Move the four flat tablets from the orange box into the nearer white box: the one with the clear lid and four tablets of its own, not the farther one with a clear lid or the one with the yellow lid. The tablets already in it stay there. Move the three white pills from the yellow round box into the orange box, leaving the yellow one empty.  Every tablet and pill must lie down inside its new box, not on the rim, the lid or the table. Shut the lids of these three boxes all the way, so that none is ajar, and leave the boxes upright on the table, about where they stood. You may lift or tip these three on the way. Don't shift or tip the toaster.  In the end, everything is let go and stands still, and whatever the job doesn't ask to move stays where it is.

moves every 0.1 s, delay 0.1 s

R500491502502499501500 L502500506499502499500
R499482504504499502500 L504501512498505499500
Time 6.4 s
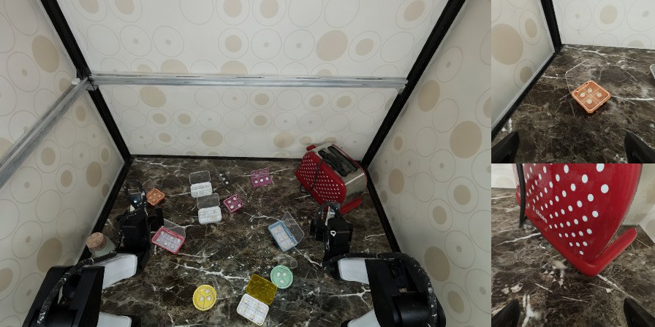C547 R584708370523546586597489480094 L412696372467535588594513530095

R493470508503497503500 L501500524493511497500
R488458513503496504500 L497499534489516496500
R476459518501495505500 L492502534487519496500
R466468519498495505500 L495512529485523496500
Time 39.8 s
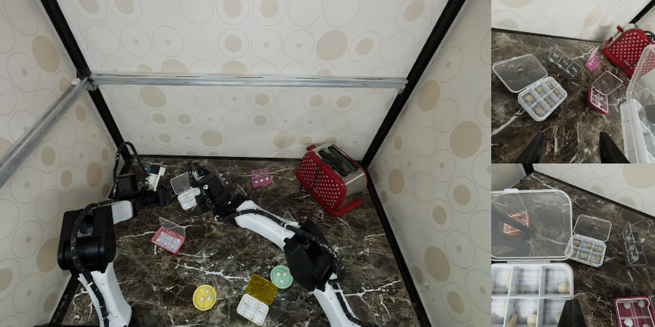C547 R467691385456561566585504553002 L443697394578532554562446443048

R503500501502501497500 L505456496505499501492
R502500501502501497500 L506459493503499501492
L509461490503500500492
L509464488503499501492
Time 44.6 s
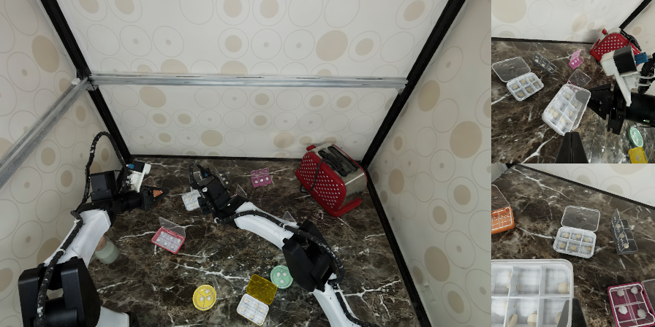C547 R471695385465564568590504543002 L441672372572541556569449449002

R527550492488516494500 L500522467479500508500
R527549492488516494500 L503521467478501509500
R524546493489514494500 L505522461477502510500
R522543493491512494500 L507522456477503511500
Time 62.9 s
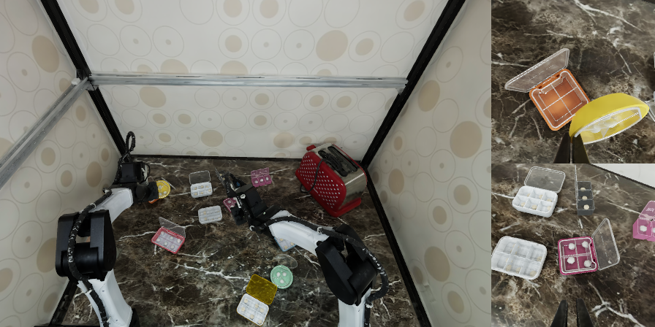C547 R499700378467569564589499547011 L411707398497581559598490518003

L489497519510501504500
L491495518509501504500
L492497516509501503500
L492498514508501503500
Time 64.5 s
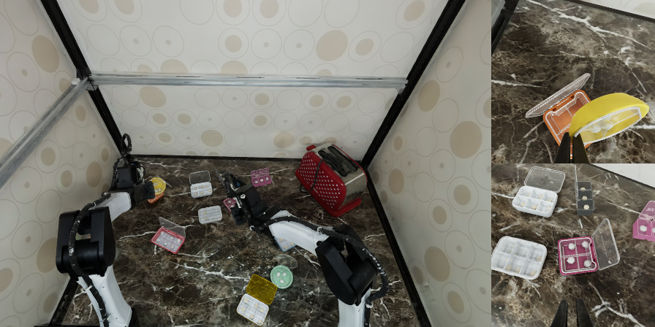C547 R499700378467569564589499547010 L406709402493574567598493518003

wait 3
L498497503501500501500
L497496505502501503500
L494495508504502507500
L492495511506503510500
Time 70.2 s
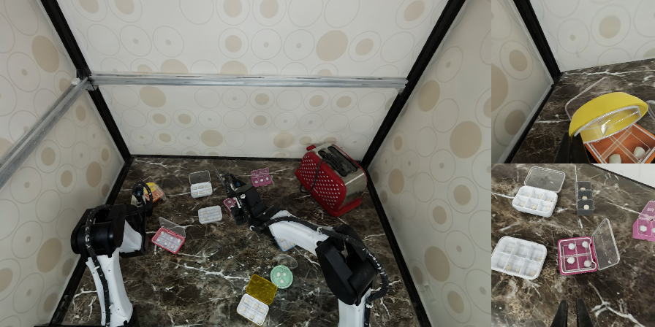C547 R499700378467569564589499547010 L399708399473512596592531522003

hold
R501494497501500501500 L502493499502500501500
R501488493502500502500 L504485497503500501500
R502487484 L507483489499501499500
R503486478 L510485482495502497500
R502489473 L512493474487504493500
R500492470 L513503470479506490500
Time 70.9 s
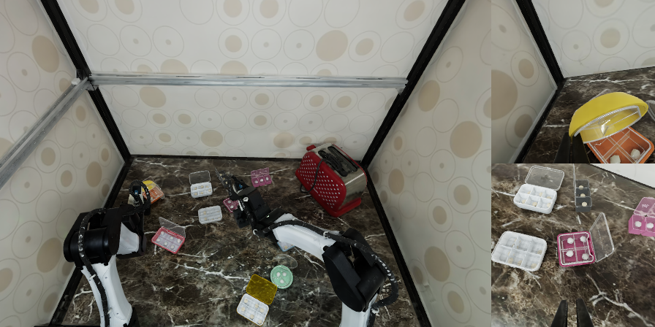C547 R501698374467569565589499546010 L399700395473510596592531522003

R500495470 L511507466473508487500
R502495471 L509508464469509485500
R502494472501502503500 L507514458466508484500
R502494473501502503500 L511521454463508483500
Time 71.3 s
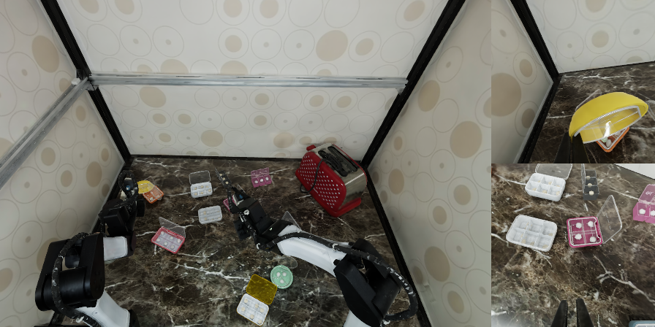C547 R502698363467569564588499547010 L401689386481525595595527512003

R500494482501502503500 L512527465469507485500
R501495481501502502500 L515526463469507486500
R502496479 L516524458468507486500
R502497481 L513518465474505489500
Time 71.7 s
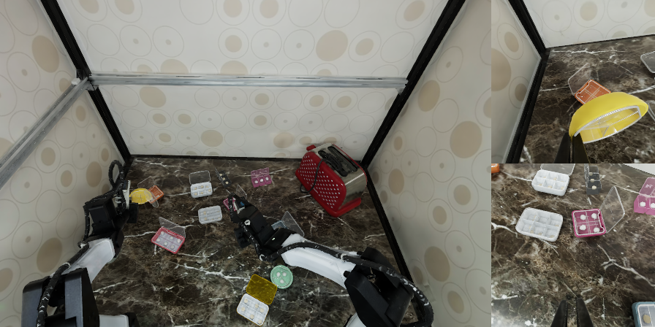C547 R502697357466568565588499547010 L403689376490549586598518501003

R502497479 L516512462475506490500
R504499477 L521515458472507489500
R506501471 L526518452469507488500
R506500469 L529516449468507488500
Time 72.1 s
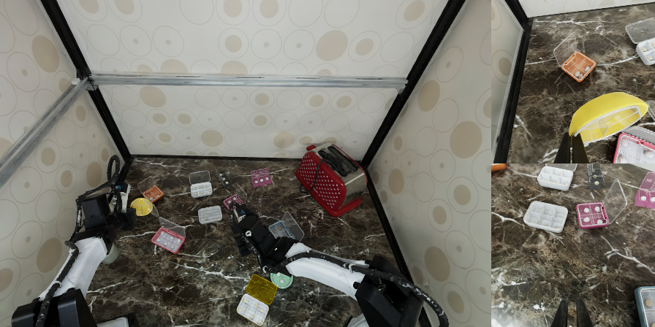C547 R503697349466568565588500547010 L406689366498567574599511494003

R505499480 L524517460475506491500
R506501481 L527521460474506491500
R507503479 L532522459474506491500
R507504479 L529516466477505493500
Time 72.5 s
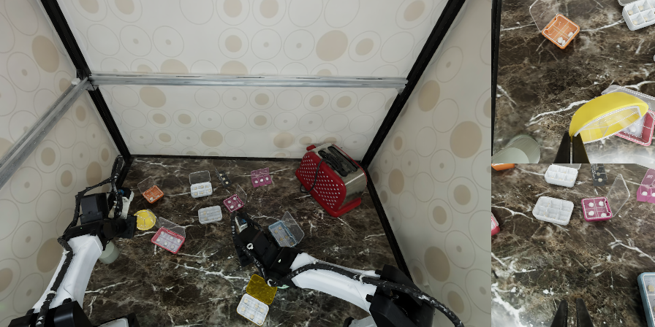C547 R503696343465567566588500547010 L412692355505581558599502488003

R507503479 L530515465477504493500
R507502480 L531516463476503494500
R507503480 L529517465477503494500
R507503480499501500500 L530519463476502495500
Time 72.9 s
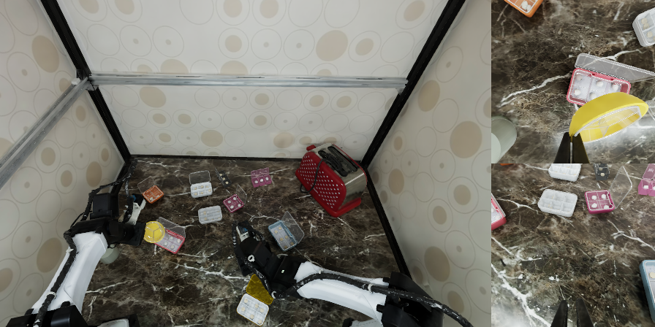C547 R504696336465566566588500547010 L421695347512590542598495481003

R507503483 L530521462476501495500
R508504482 L533523461475501496500
R506504483 L534523459474500496500
R506504484 L534524457472499497500
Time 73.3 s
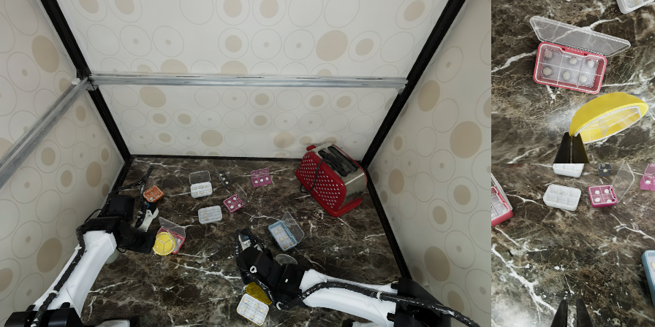C547 R505695331463566566588502547010 L431698339517595527597489477003

R506504485 L533524455472499497500
R506507488499502497500 L533522454471498498500
R506510490498502496500 L533520454471498498500
R506512493498502496500 L534518454471498499500
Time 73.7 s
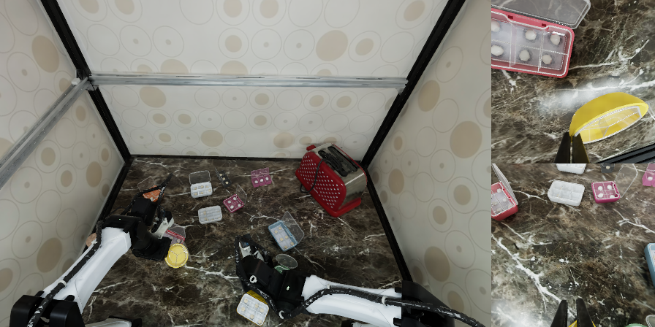C547 R505696326463566565588502548010 L442703331520598509595483476003

R505511495499502496500 L534517454471498499500
R505510496499501496500 L534516454471498500500
R504509497499501496500 L530514456472497500500
R504509497499501496500 L528514458473497501500
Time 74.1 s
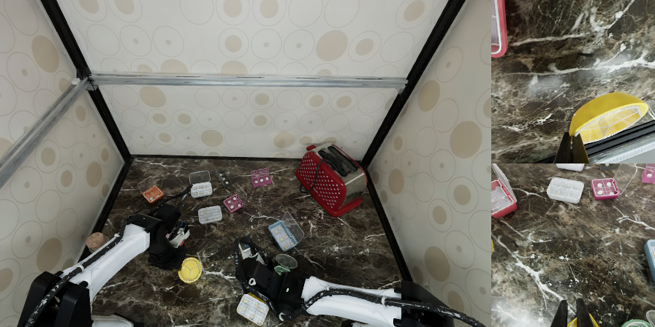C547 R505696326464567565588501547010 L454708322521597489594477476003

R504509497499501497500 L525513461475497502500
R504509497499501497500 L518511466478497502500
R504508498499500497500 L514512470481497502500
R503506499 L510512475483496502500
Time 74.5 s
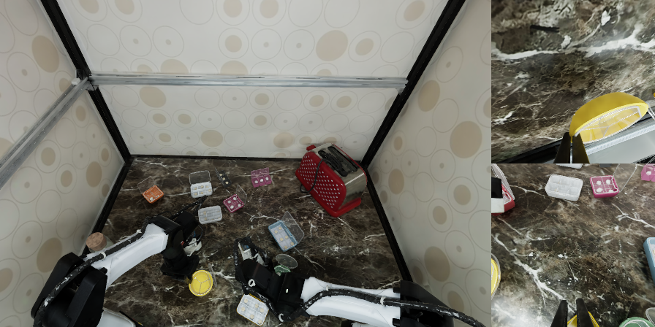C547 R506697325466568565589500546010 L462712314521594474594474479003

R501503500 L507511477485497503500
L502513479487498503500
L498514480488498504500
L497514481489498504500
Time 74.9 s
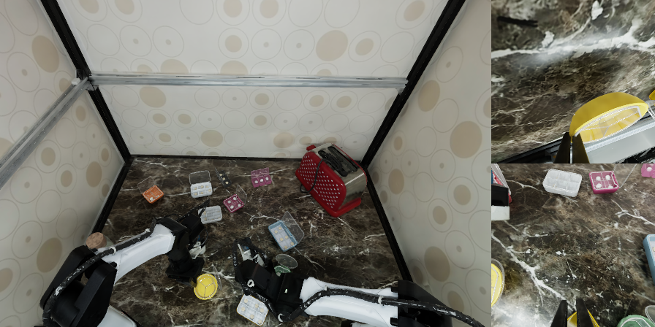C547 R506699325467569565589499546010 L465714312522593470594472482003

L496514482489499504500
L496513482490499503500
L495512482490499503500
L494511481490499504500
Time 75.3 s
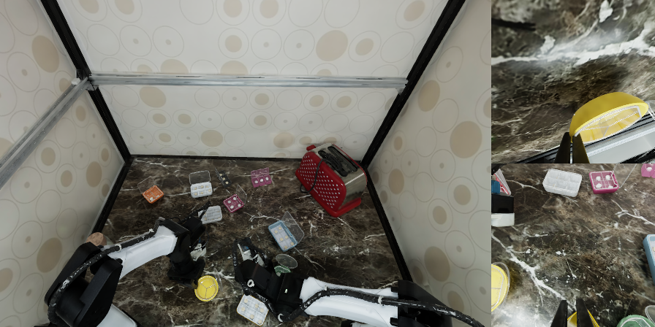C547 R506699325467569565589499546010 L466718312522593469594472482003

L494510481490499504500
L494508481490499504500
L494506481489499504500
L494504482489499504500
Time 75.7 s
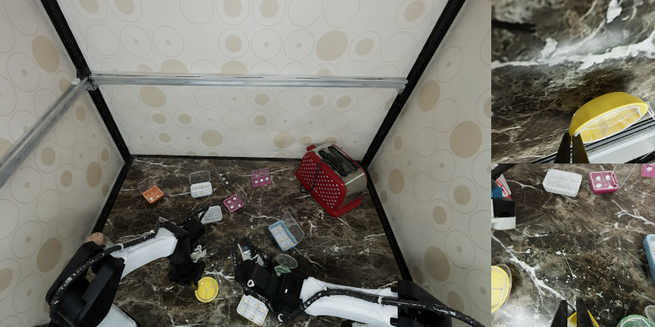C547 R506699325467569565589499546010 L466719312522593470594472482003

L494504481489499504500
L494503482490500504500
L494503482490499504500
L494502482490500504500
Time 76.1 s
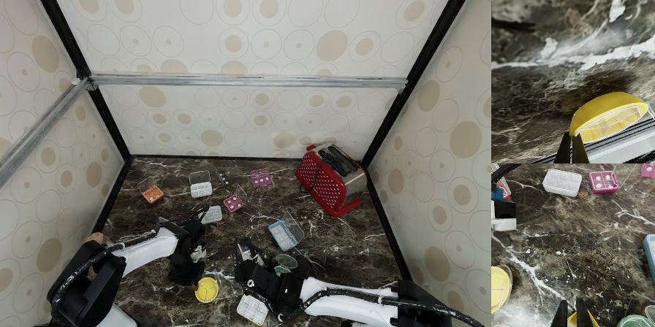C547 R506699325467569565589499546010 L465720311522592468594472483003

L495501485492500503500
L496500489495500502500
L497499494497500501500
L498499497
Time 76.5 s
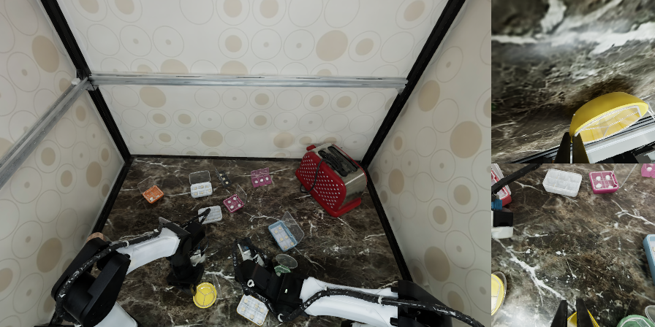C547 R506699325467569565589499546010 L464721308519590462595473485003

hold
hold
hold
hold
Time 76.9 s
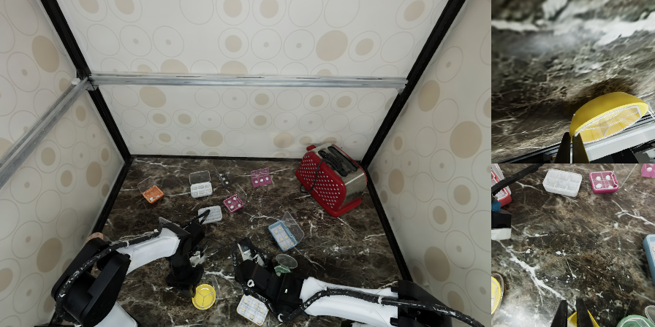C547 R506699325467569565589499546010 L464720307519590460595474486003

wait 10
L501500501501500500514
L501500501501500500511
L501500501501500500507
hold
hold
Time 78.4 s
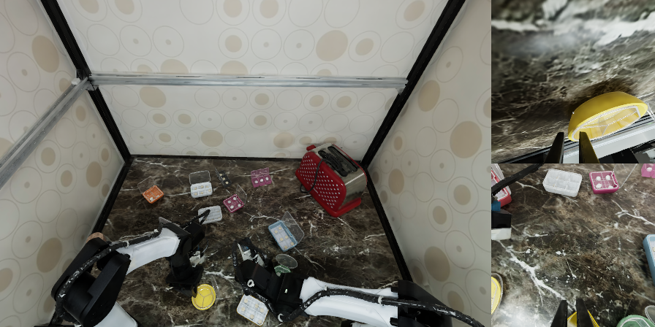C547 R506699325467569565589499546010 L464720307519590461595474485014

hold
L500493502502500499500
L500487501503500499500
R493499497 L498475502503500499500
R487499494500500501500 L496466502502499500500
R476502487 L491464513503498501500
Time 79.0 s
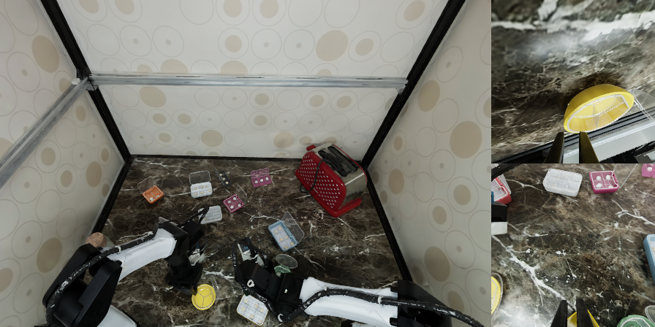C547 R506699324467569564588499547010 L464716308521591465595472484014

R466501483501502503500 L487467522504496502500
R466497486502504504500 L483476523503496504500
R469495489502505505500 L481483526503496505500
R473494492503506505500 L479487530503496505500
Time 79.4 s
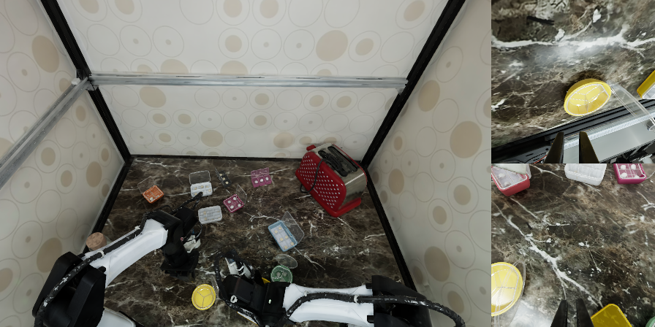C547 R498703318466571562586497551010 L463707314524593471595472487014

R475494493503506504500 L480490531502496505500
R477494493502505503500 L479491533503496505500
R478493495502505503500 L479490534504497505500
R484492497502505502500 L480491529504497504500
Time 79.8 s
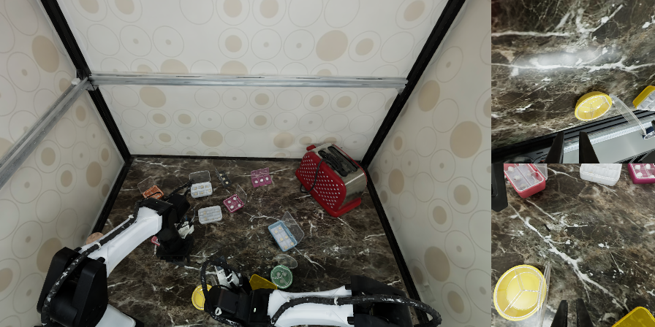C547 R488705314465570562587499550010 L458702326523595478596475492014

R486494498502505501500 L479491532505497504500
R487495498502504500500 L478492533505497504500
R485495497502504500500 L476491538506496504500
R490495498502504500500 L482495528504498503500
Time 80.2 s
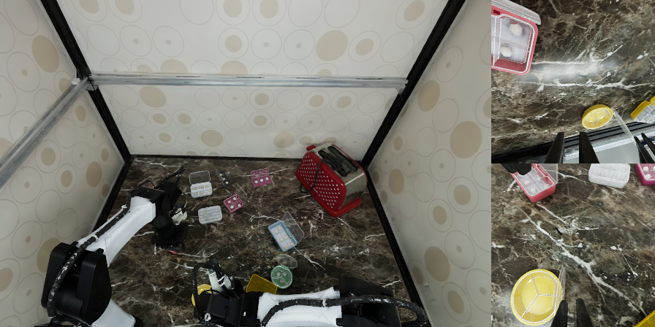C547 R483704312465569563587500549010 L453699337522597487597477496014

R490495498502504500500 L481496527504498503500
R490496499502504500500 L479497531504497503500
R486497498502503500500 L475495539506496503500
R485500497502503500500 L472496543508496503500
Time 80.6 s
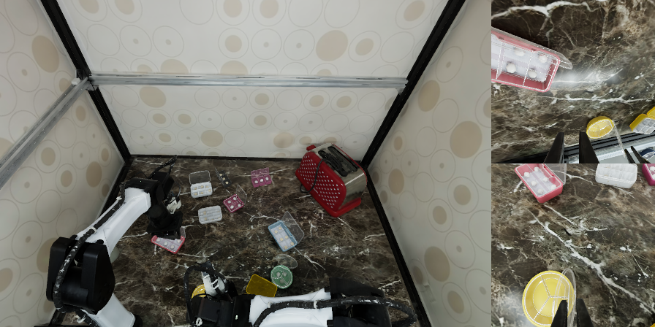C547 R479705310465569563587501548010 L448696346522597493598478500014

R486503497502503500500 L472497542508496503500
R489504498502503500500 L476499537507497502500
R490506499502503500500 L475500539508497502495
R489506499502504501500 L474500540509497502495
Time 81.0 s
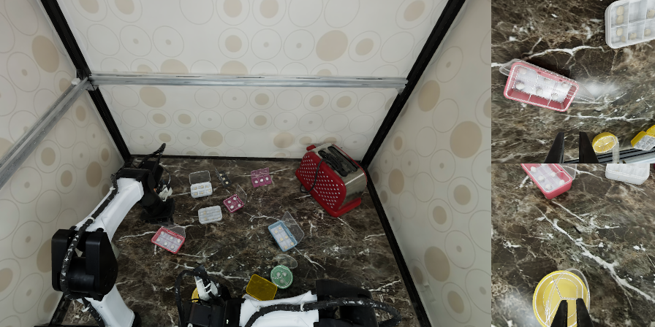C547 R475708308465570563587500549010 L441695357521598501598479504013

R489503500503504502500 L477501536508498502500
R491505501503503502500 L475501538509498502500
R494507502503503502500 L474502540509498502500
R495507503503503502500 L474502539509497502500
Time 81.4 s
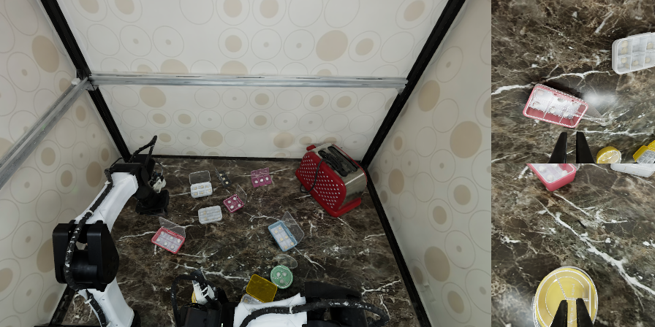C547 R473712307466570563587499549010 L434694366520598508598479506009

R497508502502503501500 L472502541509497502500
R499509502502503501500 L471502542510497503500
R501510502502503500500 L468501546511497503500
R502508502502503500500 L475502535509498502500
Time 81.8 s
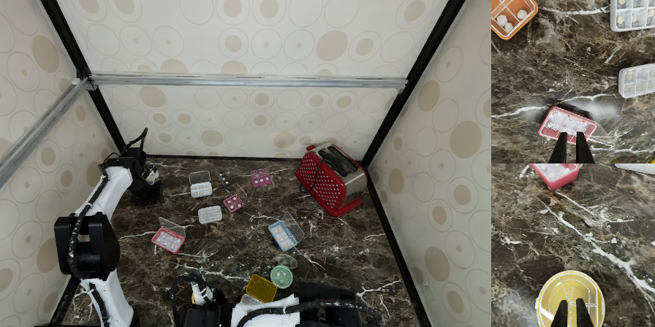C547 R472714307465570563588500548010 L427694377519597516597479509009

R503507502502503499500 L475502536509498502500
R504506502502503500500 L473502538509497502500
R504506502502503500500 L469501544511497502500
R504506502503503499500 L474502537509497502500
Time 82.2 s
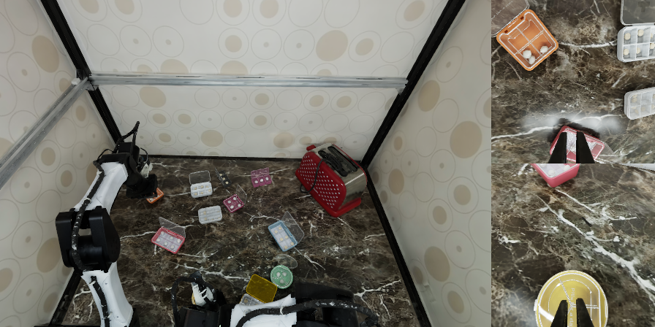C547 R472716307465569563588500548010 L420694386517596524597479511009

R503500502503502500500 L474502536509497502500
R502495502503502501500 L473501539510498502500
R502490502502502502500 L468501545512497502500
R502489502502503501500 L473503536510497501500
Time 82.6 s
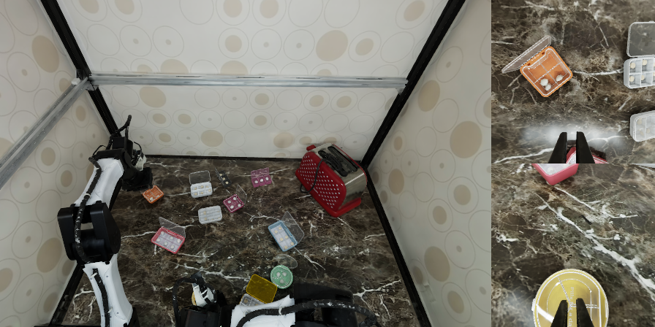C547 R472717307465569563588501548010 L413694396515594532597480514009

R504479502502502502500 L473504536510497501500
R505468502502502502500 L473504539510498501500
R506462502503502503500 L471503542511497502500
R511461502503502502500 L468509542511497502500
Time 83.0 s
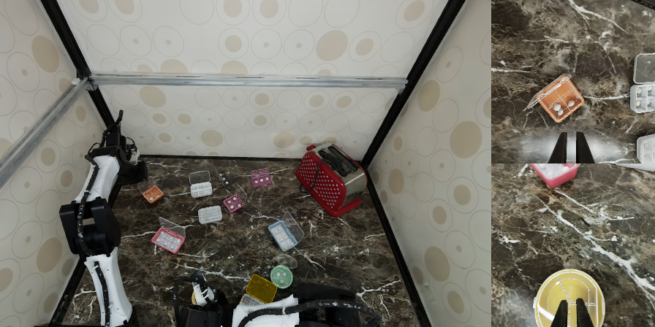C547 R472713307464569563588501548010 L406694405513591539596479516009

R515464502502503500500 L468513540511496502500
R515473502502503499500 L475511534510497501500
R516475502502502498500 L478517533509497501500
R517476503502502499500 L479521533509497501500
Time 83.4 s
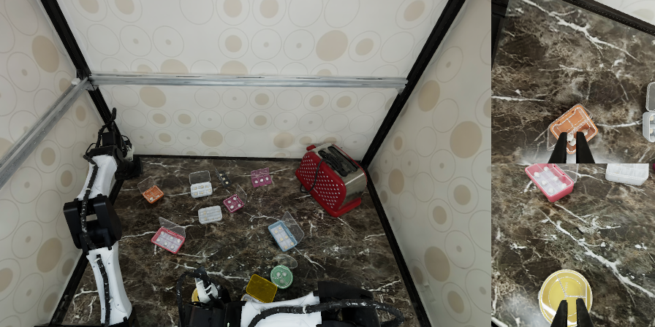C547 R475705307463568563588503548010 L399698414511588546596479518009

R518475503502502499500 L486516528509498501500
R519475503502502499500 L493511518508498501500
R519480503502503498500 L502505505507498501500
R519484503502503497500 L509502497506498501500
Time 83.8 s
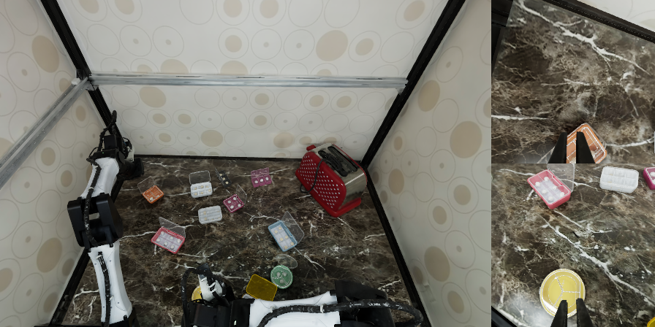C547 R478699307462568563588504548010 L397705418510587548596478519009

R517493503502502496540 L512490494508498502500
R514499504502502495540 L514479499511499503500
R511501504502502495530 L515479501511500503500
R509499503502502496510 L513485501510499503500
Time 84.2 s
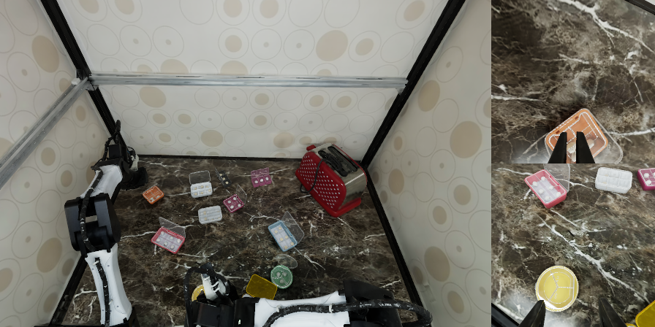C547 R480697307464569563588503548052 L402708411511588547595477520009

R508498503503502497505 L511494500508499503500
R507498503503502497500 L510499499507498503500
R507498504503503498500 L507501503508498503500
R507498504503503498500 L504501506508498503500
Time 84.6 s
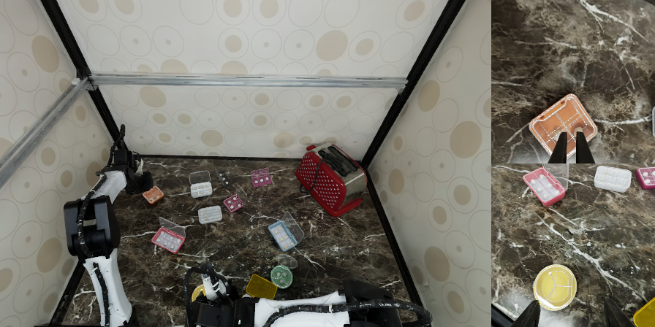C547 R481698307465569563588501548059 L408711406512587548595477519009

R506498503502502498500 L500504509508499503500
R504498502 L498507511507499503500
R502498501 L497507510506499502500
R500497500 L497506510506499502500
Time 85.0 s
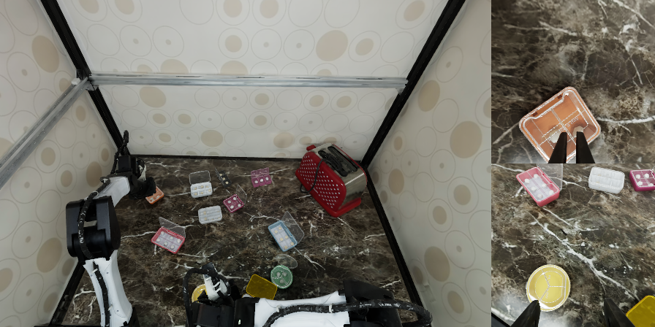C547 R483698308467569565588498547059 L409715405511587549595477519009

R499497500 L497499510506499502500
R498497500 L497492509506499502500
R498497500 L496476509506499502500
R498497500 L495463508507499503500
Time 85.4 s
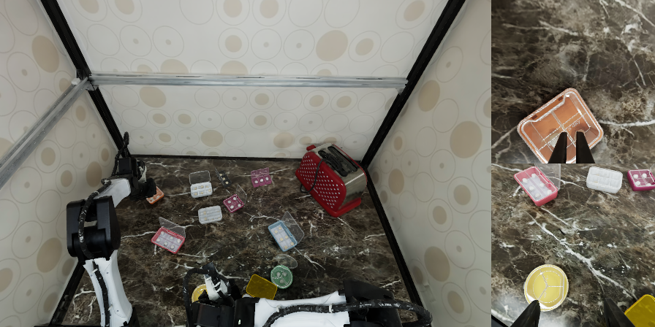C547 R483698308468569565589497546059 L409716405511586550595477519009

R498497500 L489453508506499503500
R498497500 L483448510507499503500
R498497500 L484458510506499503500
R498497500 L483470505504499502500
